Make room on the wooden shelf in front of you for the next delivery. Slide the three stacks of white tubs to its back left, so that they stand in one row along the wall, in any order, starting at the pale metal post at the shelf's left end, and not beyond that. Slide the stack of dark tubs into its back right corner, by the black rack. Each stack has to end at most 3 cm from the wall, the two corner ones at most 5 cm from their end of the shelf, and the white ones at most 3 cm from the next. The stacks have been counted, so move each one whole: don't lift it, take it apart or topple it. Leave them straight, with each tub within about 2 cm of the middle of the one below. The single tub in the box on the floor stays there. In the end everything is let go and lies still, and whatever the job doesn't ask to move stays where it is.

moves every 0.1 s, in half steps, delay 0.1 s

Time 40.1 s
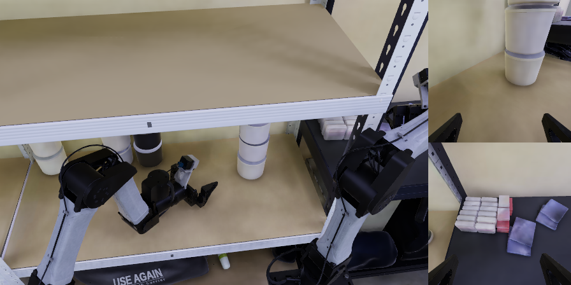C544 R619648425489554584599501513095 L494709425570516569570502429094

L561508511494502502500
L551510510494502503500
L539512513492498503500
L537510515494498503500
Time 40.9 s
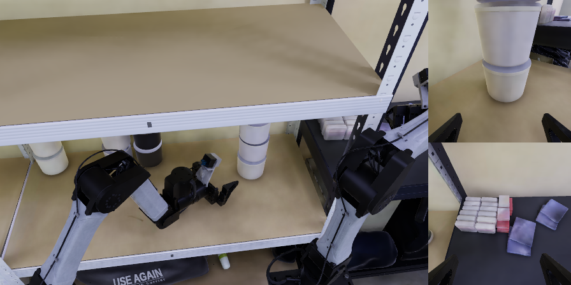C544 R619648425489554584599501513095 L509709425573517566567503425094

L515506513
L517504511
L523504512
L523504510
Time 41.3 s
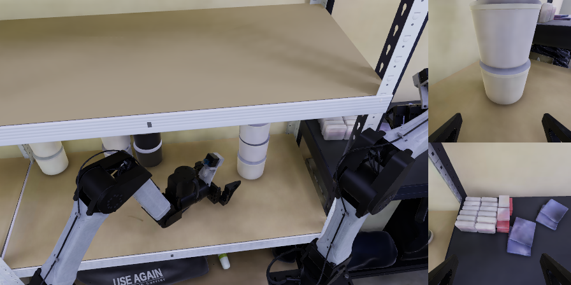C544 R619648425489554584599501513095 L511709426573517566566503425094

L515504509
L507506511
L503506512
L505504512
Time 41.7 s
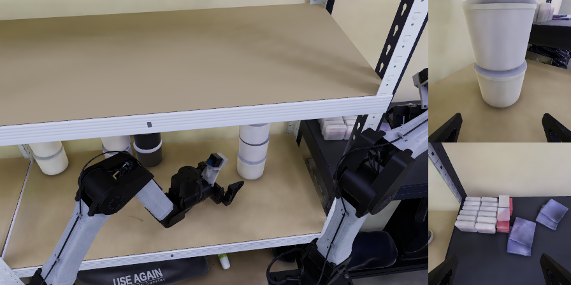C544 R619648425489554584599501513095 L512709425573518566566503425094

L505504512
L503504510
L500504506
L500504504
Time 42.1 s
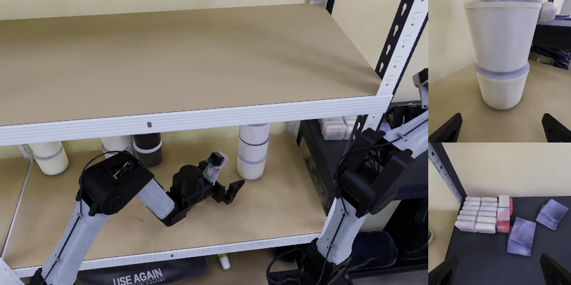C544 R619648425489554584599501513095 L513710426573518566567501426094

hold
hold
hold
hold
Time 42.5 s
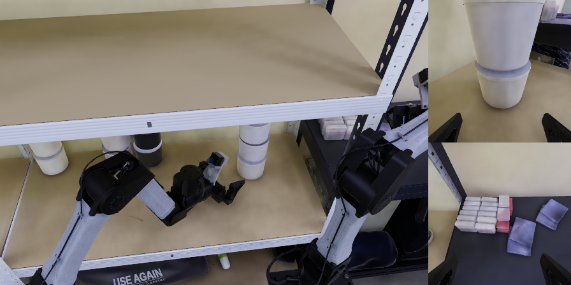C544 R619648425489554584599501513095 L513710427573519566567501426094

L504498504
L509498507
L523500518
L532502525
L540504531
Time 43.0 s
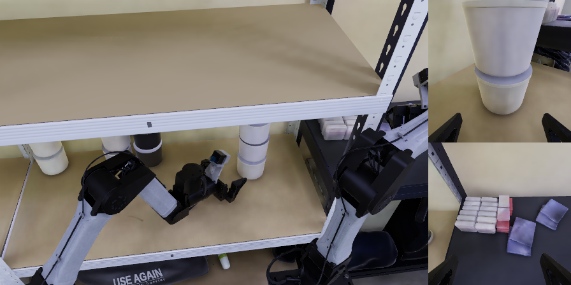C544 R619648425489554584599501513095 L515709429573518566567501426094

L538508527
L534512523
L521514510
L519514508
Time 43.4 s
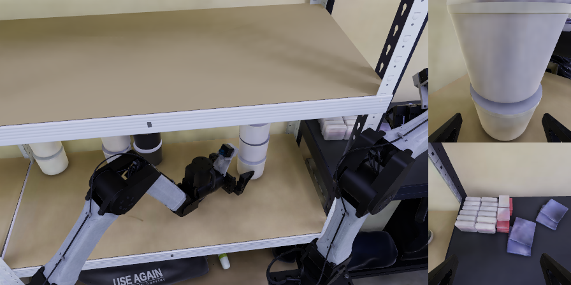C544 R619648425489554584599501513095 L521709435572517567568501426094

L518512505
L521508508
L520508506
L518506505
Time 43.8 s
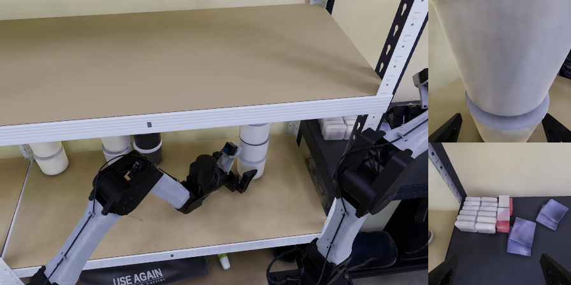C544 R619648425489554584599501513095 L524710437572518567568501426094

L514506501
L514506501
L514506503
L512506501
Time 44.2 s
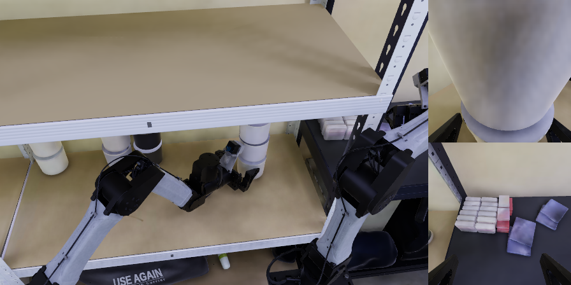C544 R619648425489554584599501513095 L525710438572518567568501426094

L508506499
L504506496
L504504496
L504504496
